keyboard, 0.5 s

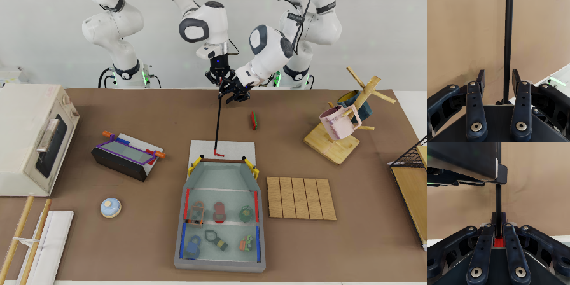R 46 833 875, 11 97 -24, -99 14 9, 9. L 54 828 811, -57 81 10, -81 -58 8, 40. Camera 886, 1 82 58, 100 -1 0

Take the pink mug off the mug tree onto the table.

R> x9 L> d41 r55 s9 q1 l1 x1
